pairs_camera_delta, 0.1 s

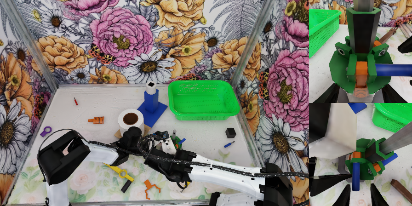R 75 214 787, 8 -5 100, 95 -30 -9, 32. L 51 205 858, 93 9 37, 18 75 -64, 65. Camera 876, 0 -65 -76

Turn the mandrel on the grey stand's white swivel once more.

R: position x=+5 y=-3 z=-23 rotation rx=+0.1 ry=+0.6 rz=+0.0 grip=+1 | L: position x=+0 y=+0 z=+0 rotation rx=+0.0 ry=-0.1 rz=-0.1 grip=+1
